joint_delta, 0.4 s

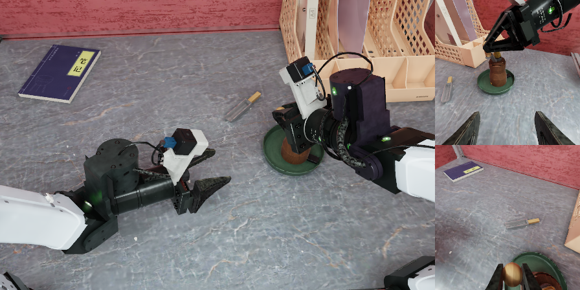R joints 23 69 35 3 -9 -4, 325 -138 158, 71 48 -51, 55 -84 -1, 19. L joints -45 87 21 53 22 4, 228 -11 139, 38 -90 -20, -92 -39 2, 60. Camera -117 4 714, 56 -3 -83, -5 -100 0

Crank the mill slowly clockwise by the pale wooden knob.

R492534527507501501481 L500500500500500500501
